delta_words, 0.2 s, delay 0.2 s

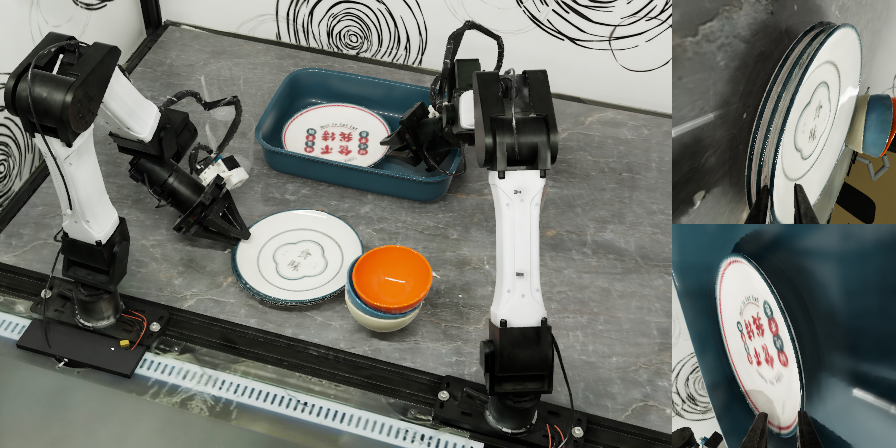R 97 1036 1250, -67 61 43, 51 80 -33, 18. L -148 1044 1042, 77 59 -26, 55 -81 -19, 16. Camera 1089, 0 70 71, 100 0 0

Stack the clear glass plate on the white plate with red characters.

R right 3 up 24 near 9 tipnear 1 tipright 1 open 1 L right 4 down 3 near 2 tipaway 0 close 1
